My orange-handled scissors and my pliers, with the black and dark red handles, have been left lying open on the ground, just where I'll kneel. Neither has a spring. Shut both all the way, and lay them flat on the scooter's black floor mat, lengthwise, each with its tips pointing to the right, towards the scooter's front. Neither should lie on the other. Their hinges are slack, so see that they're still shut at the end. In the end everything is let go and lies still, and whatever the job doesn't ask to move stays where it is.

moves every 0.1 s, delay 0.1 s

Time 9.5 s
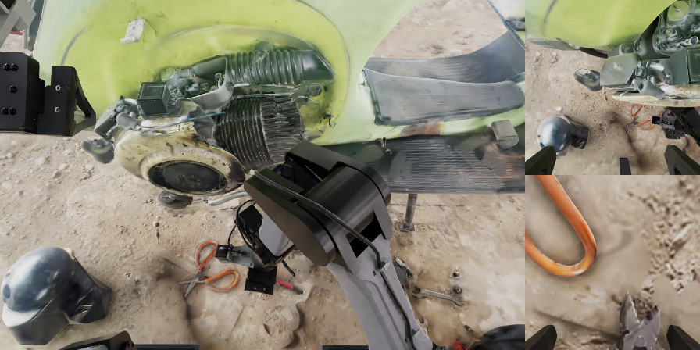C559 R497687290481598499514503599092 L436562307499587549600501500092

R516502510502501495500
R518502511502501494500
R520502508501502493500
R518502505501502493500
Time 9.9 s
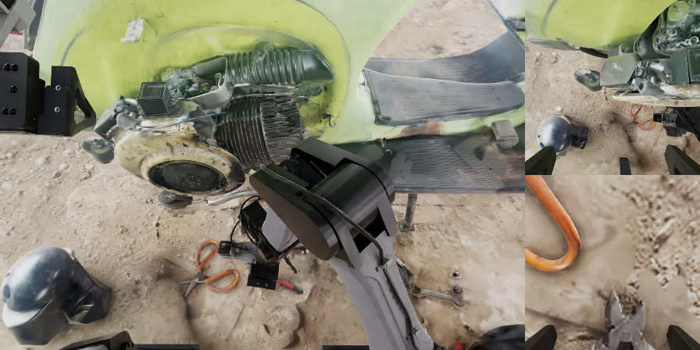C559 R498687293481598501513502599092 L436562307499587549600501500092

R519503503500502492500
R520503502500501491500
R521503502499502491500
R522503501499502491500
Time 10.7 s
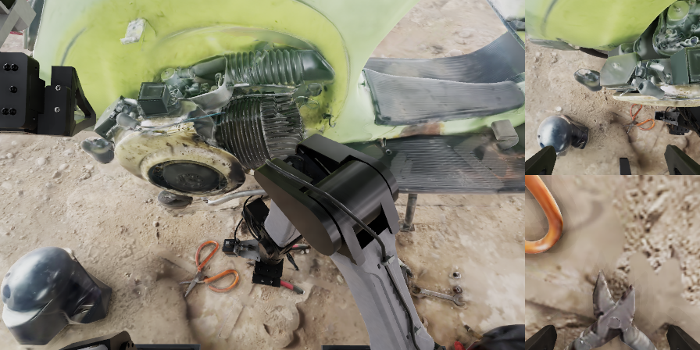C559 R502687294486599501513501599092 L436562307499587549600501500092

R513502500500502494500
R513501500500502495500
R512501499500502495500
R509501499499501497500
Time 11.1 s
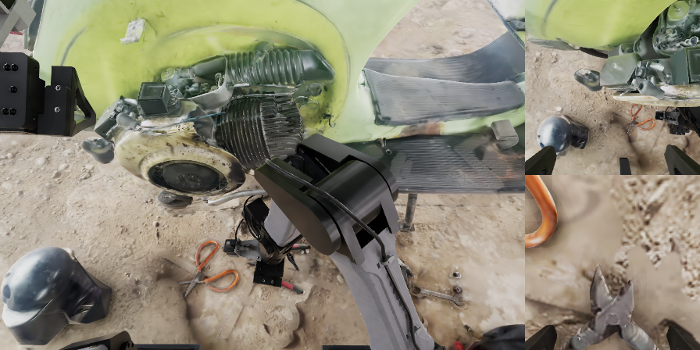C559 R503688295489599501514500599092 L436562307499587549600501500092

R506501498
R503500498
R501500498
hold
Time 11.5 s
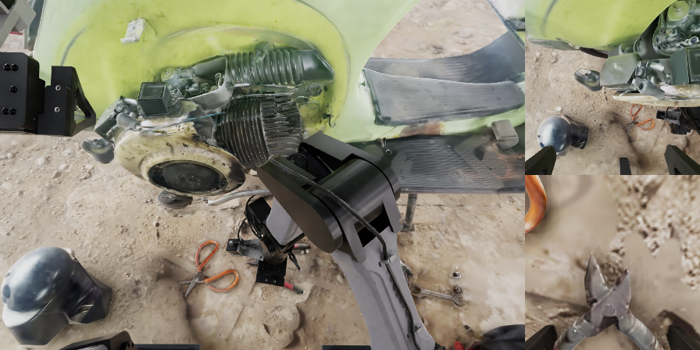C559 R505688295491600501515500599092 L436562307499587549600501500092

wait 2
R500500499500500500494
R500500499500500500494
R500500499500500500488
R499500500501500500488
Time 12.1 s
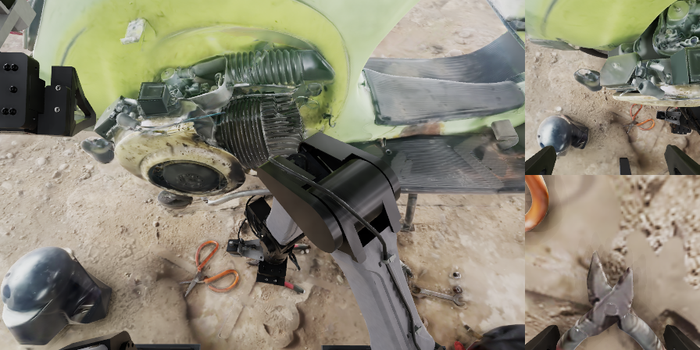C559 R506688294491600500515501599085 L436562307499587549600501500092

R499500501501500500488
R499500501501500500488
R499500501501500500488
R499500501501500501488
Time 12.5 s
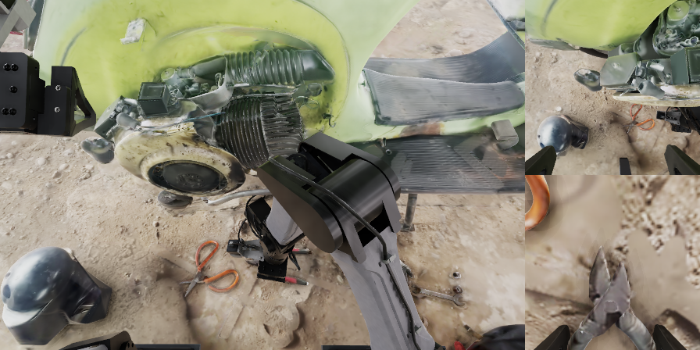C559 R506688294491600500515501599067 L436562307499587549600501500092

R499500501501500501488
R499500502501501501488
R498500501501500501488
R499500501500500500494
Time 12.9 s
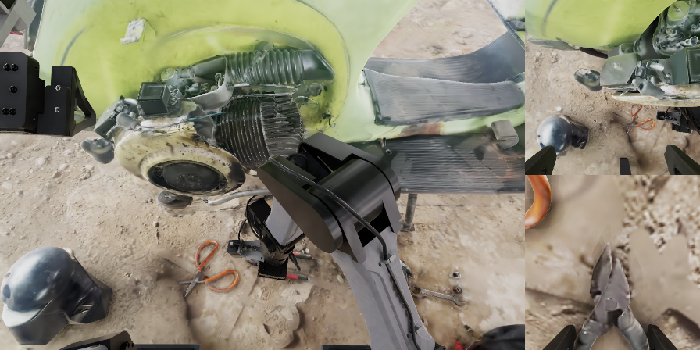C559 R506688294491600500515501599059 L436562307499587549600501500092

R499500501500500500494
R500498499500500500494
R500496497500500500504
R500491489500503500500
R500485481500506500500
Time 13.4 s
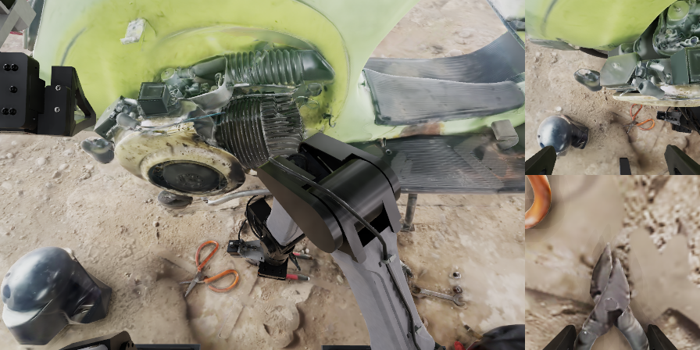C559 R506688294491600501515501599059 L436562307499587549600501500092

R499476476499512500500
R496467478500517501500
R488456491503523503500
R487449496503527503500
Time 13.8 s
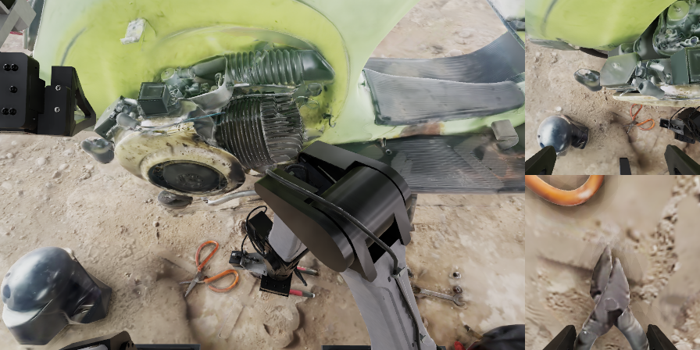C559 R508684284493600499523503597059 L436562307499587549600501500092

R492462497501521501500
R498477496499514499500
R504491495498508497500
R505494494498505497500
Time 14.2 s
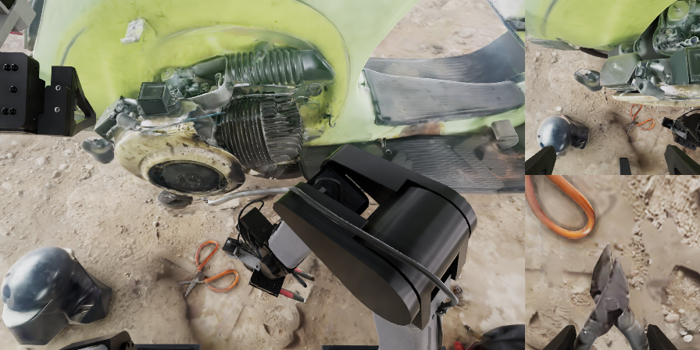C559 R504674285489599504539501592059 L436562307499587549600501500092

R502493497499503498500
R501493498
R500493499
R498494502
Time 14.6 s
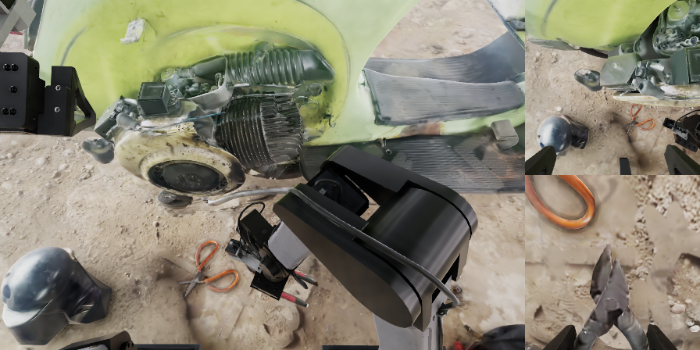C559 R505674283492600502542501591059 L436562307499587549600501500092

R498496502
R498498501
hold
R499499501
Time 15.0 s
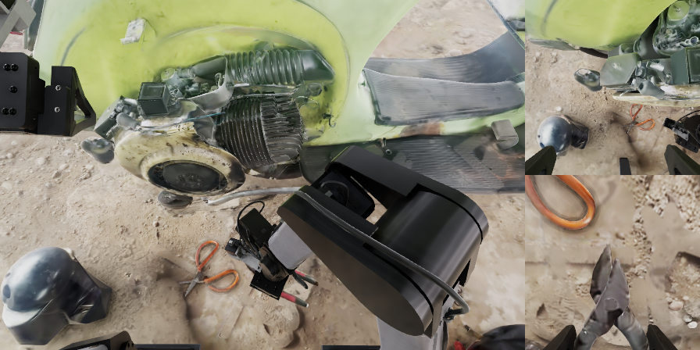C559 R505672283492600502543501590059 L436562307499587549600501500092

R498499502
R499500502
R499500502
R499500502
R499500502
hold
R499500502
R499500502
R499500502
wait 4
R497484498500508501500
R496469495500516501500
R497455494500523501500
R499451490499526499500
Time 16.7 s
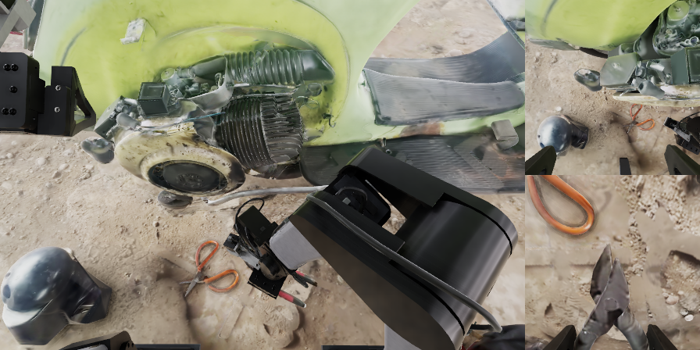C559 R503667284490599505549501587059 L436562307499587549600501500092

R506455487496528497500
R510457487495530496500
R512457490495531496500
R513456492496531496500
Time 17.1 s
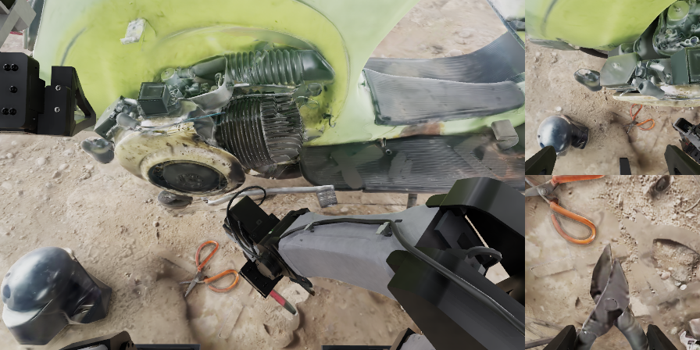C559 R502651283489599508569502573059 L436562307499587549600501500092

R513456494496530496500
R515456495496530496500
R517457496496530496500
R519457497496530496500
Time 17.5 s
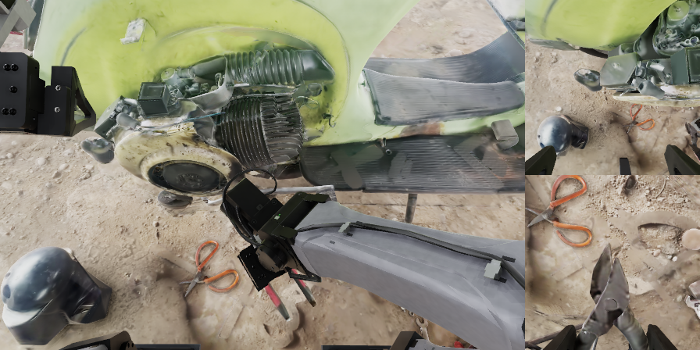C559 R504636283491599509586503552059 L436562307499587549600501500092

R521459498497530496500
R524459500497531496500
R527461501497531496500
R528462502497531496500
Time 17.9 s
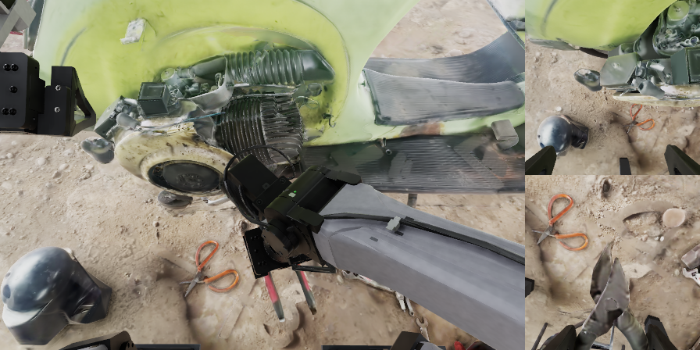C559 R507623283494599510596503527059 L436562307499587549600501500092

R530464503497531496500
R532465504497530497500
R534467504498530497500
R536468505498529497500
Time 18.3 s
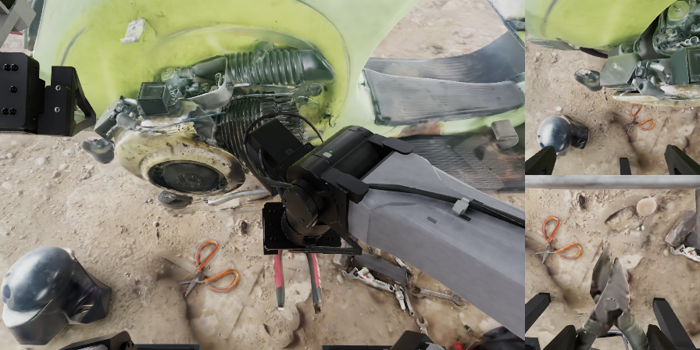C559 R514612286497599510600503498059 L436562307499587549600501500092

R537471505498529497500
R539473506498529497500
R541477507498528497500
R542478507498528497500
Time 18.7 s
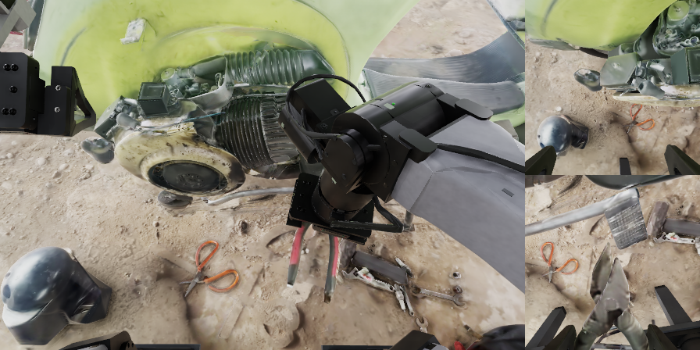C559 R525604290500600510595503470059 L436562307499587549600501500092

R542480509498527498500
R541482510498527498500
R541486511498526498500
R540490512497526498500
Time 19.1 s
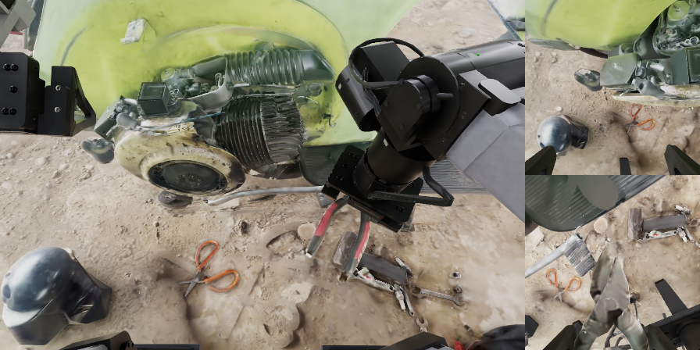C559 R537597294502599510583504444059 L436562307499587549600501500092

R538496515495526498500
R536499518495526499500
R532502520495526499500
R530503521496526500500
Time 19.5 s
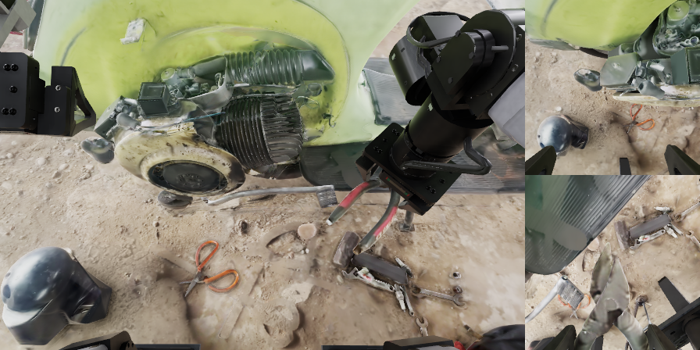C559 R549595300505600508565503424059 L436562307499587549600501500092

R525506523496527500500
R522510524496528500500
R516514527496528501500
R513517529497529501500
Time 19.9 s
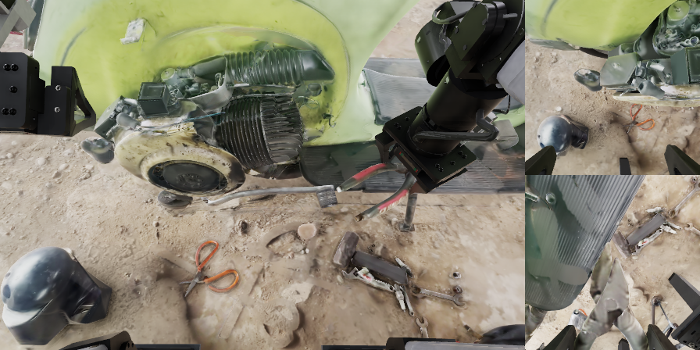C559 R556596308506600505544502410059 L436562307499587549600501500092

R509520533498529501500
R506523537499530502500
R502528540500530502500
R499530539501528502500
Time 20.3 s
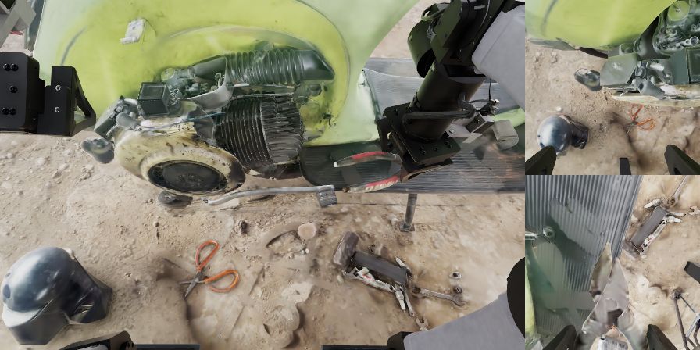C559 R559602317506600500520499402059 L436562307499587549600501500092

R498526531501523502500
R497525523501517502500
R497524516501512503500
R496525513501509503500
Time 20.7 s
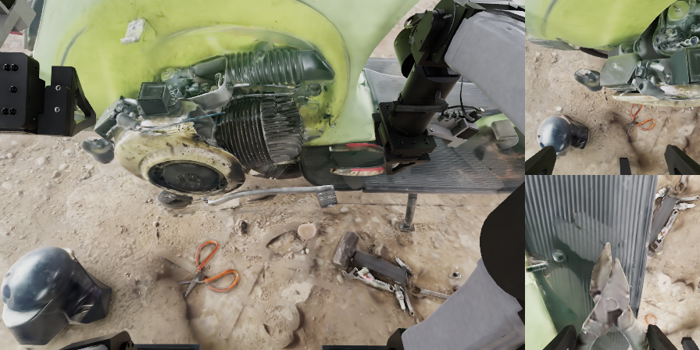C559 R559609324506600500500500400059 L436562307499587549600501500092

R496527509500507503500
R495529505497506503500
R496529502496505503500
R496527502496504503500
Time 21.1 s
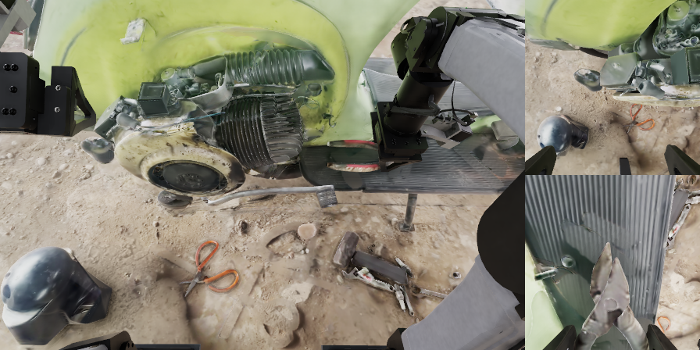C559 R559612328505600503495503400059 L436563307499587549600501500092

R496526501496504503500
R495525500496504503500
R495525500496504503500
R495523498496503502500
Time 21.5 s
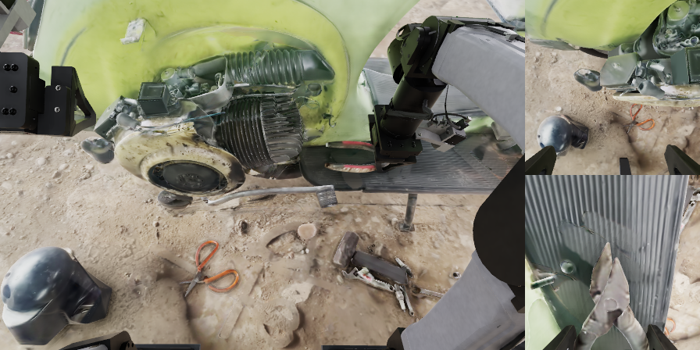C559 R559615329505600503493503400059 L436563307499587549600501500092

R496520498496503502500
R496518497496502502500
R497516497496502502500
R497516497495502502500
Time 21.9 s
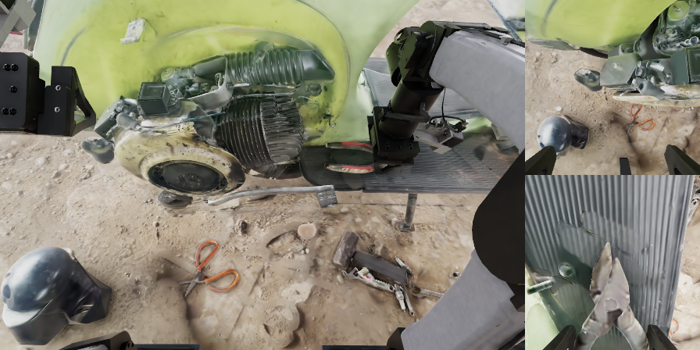C559 R559616329505600504492504400059 L436563307499587549600501500092

R497516496495502502500
R497514496496502502500
R497509497497501502500
R498503499
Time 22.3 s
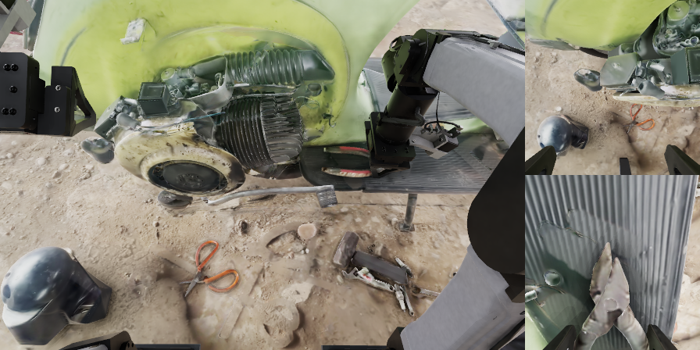C559 R559620328504600500491500400059 L436563307499587549600501500092

hold
hold
R499501500500500501523
R499501500500500501523
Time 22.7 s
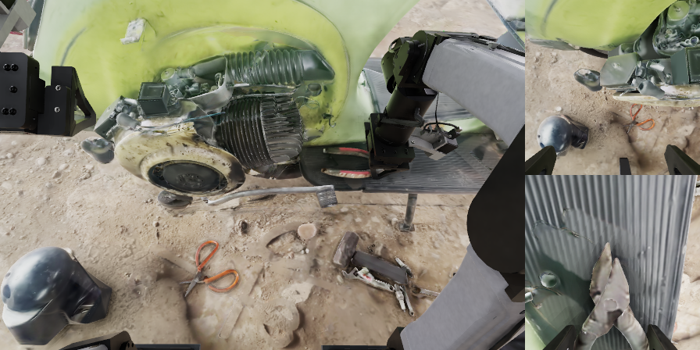C559 R558620328504600500490500400063 L436563307499587549600501500092

R500500500500500500516
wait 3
R502489500
R502478500
R499466487500496500500
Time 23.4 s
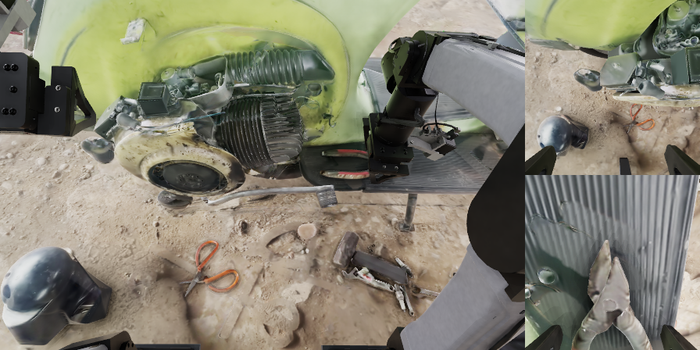C559 R558620328502600500490500400082 L436563307499587549600501500092

R496458472499493500500
R488464457498489500500
R481467450500486499500
R475476446499484499500
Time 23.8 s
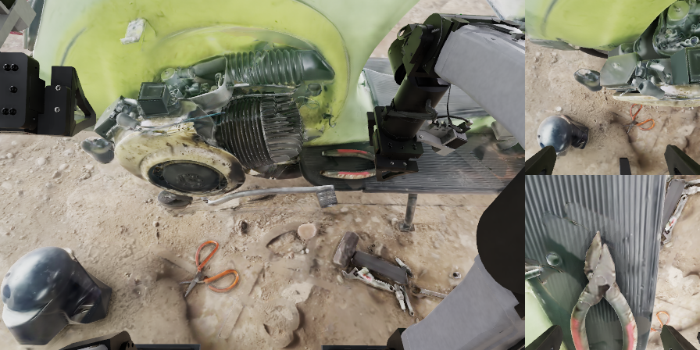C559 R556612324502600501494501400082 L436563307499587549600501500092

R481485458498487499500
R481488464498488498500
R478490465499488497500
R471489460499486497500
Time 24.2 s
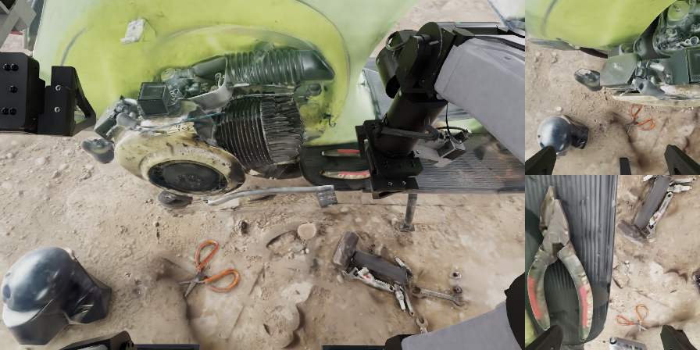C559 R549609313502600500506500400082 L436563307499587549600501500092

R479487467500490497500
R480488470501492496500
R478491469500493495500
R472493465500491494500
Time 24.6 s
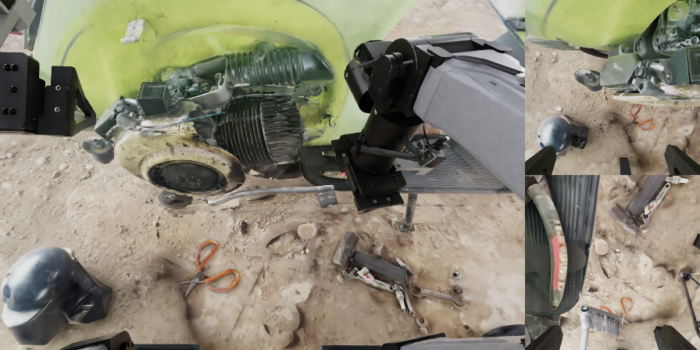C559 R539607305502600501519501402082 L436563307499587549600501500092

R481492471500493495500
R483494473501495494500
R482498473501495494500
R474501470501493494500
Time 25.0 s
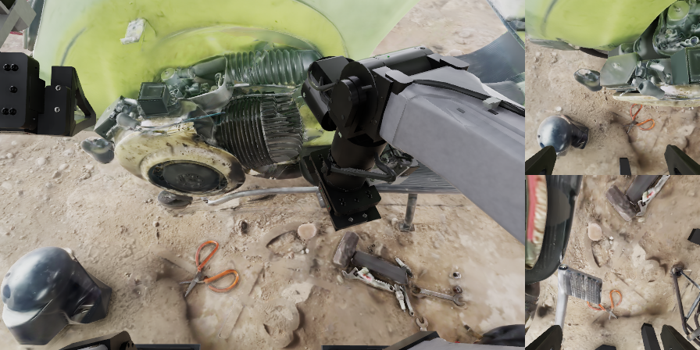C559 R528607298504600501529500404082 L436563307499587549600501500092

R482499476502495495500
R484502482503496496500
R482506484504496496500
R475511484504494496500
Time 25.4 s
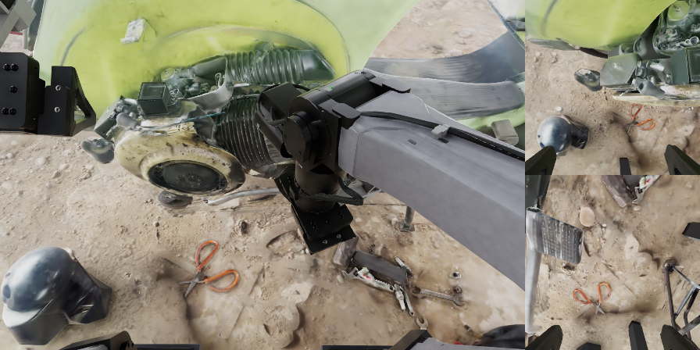C559 R519610291507600500537497407082 L436563307499587549600501500092

R479509489504495497500
R481516494504497497500
R481523496503497497500
R476530494503495497500
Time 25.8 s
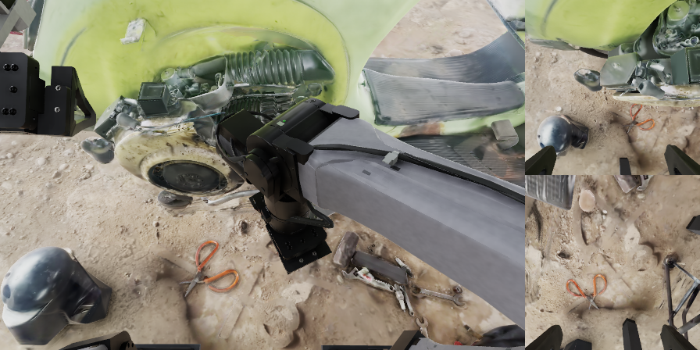C559 R510614286508600502544498410082 L436563307499587549600501500092

R480523496503496498500
R481524500504497500500
R481526502504497500500
R478533500503496500500
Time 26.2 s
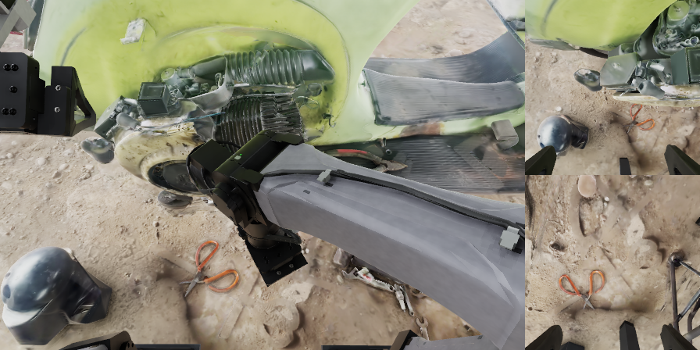C559 R503622284509600502548498412082 L436563307499587549600501500092

R482527500503496499500
R482527502503497501500
R481529504503497501500
R479536503503496501500
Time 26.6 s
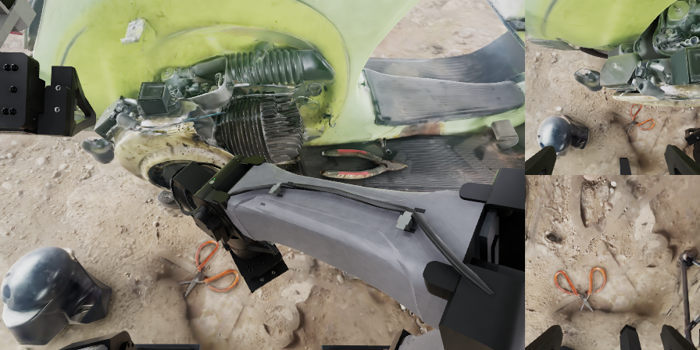C559 R496632283509600503552498414082 L436563307499587549600501500092

R484529501502497500500
R483528502502497501500
R481529504502497502500
R478536504502497502500
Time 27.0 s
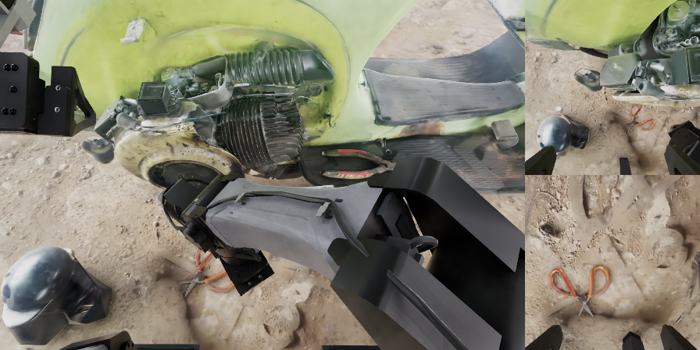C559 R491642283509600503554497416082 L436563307499587549600501500092

R481527504502497502500
R478526506502498503500
R474526509502498504500
R470532510502498504500
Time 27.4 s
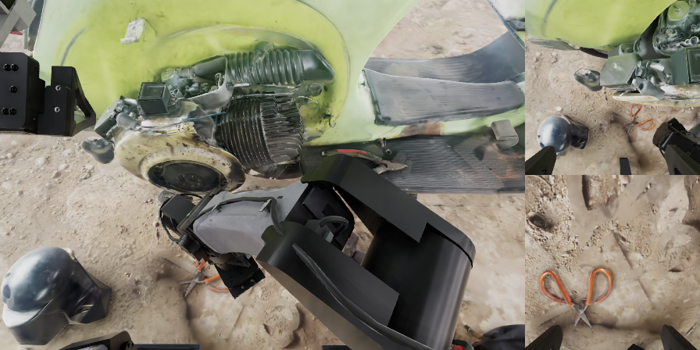C559 R487653283510599502556496417082 L436563307499587549600501500092

R474524508502498504500
R473523508502498505500
R470524510501498505500
R468529511501498504500
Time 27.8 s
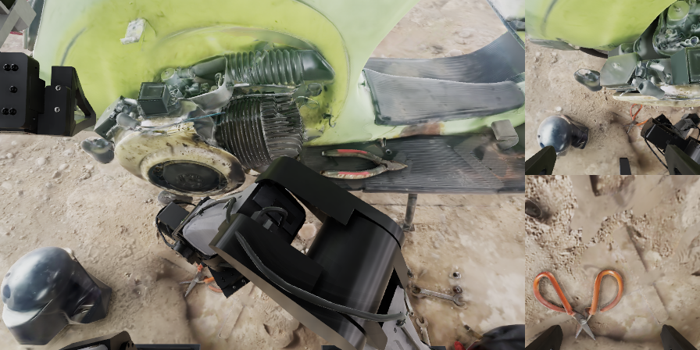C559 R482664285509600503557497418082 L436563307499587549600501500092

R474524508501498504500
R478519506501498503500
R479515506501499503500
R478514508501499503500
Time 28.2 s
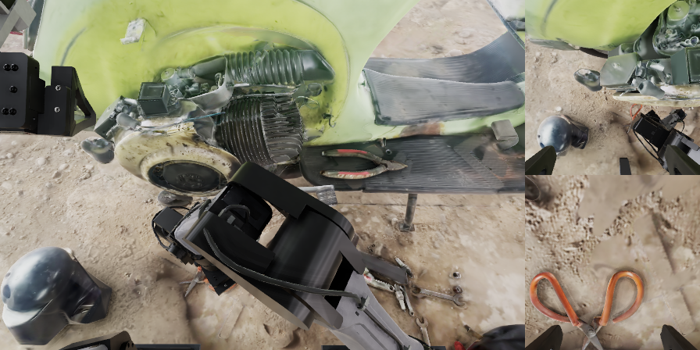C559 R476673287508600503558498419082 L436563307499587549600501500092

R481513505
R485510503
R486508503
R488506502
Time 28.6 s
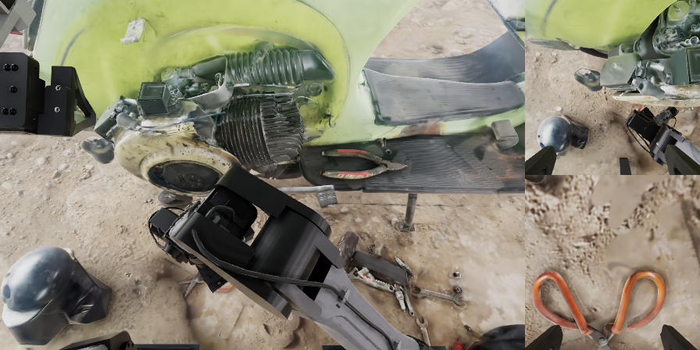C559 R472678289507600503558499419082 L436563307499587549600501500092

R488506502
R489506502
R488506502
R490504501
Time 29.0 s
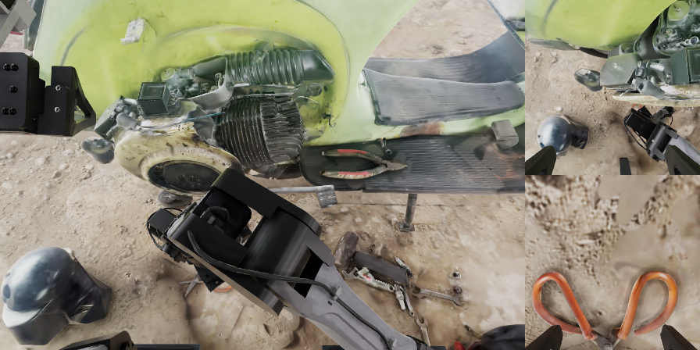C559 R470680290507600504558499419082 L436563307499587549600501500092

R492501500
R493499499
R493499500
R493499499
R493499500
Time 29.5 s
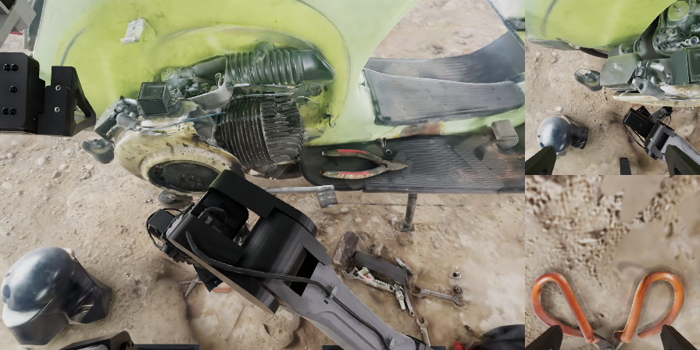C559 R470681290507600504558499419082 L436563307499587549600501500092

R495499499
R498500499
hold
hold
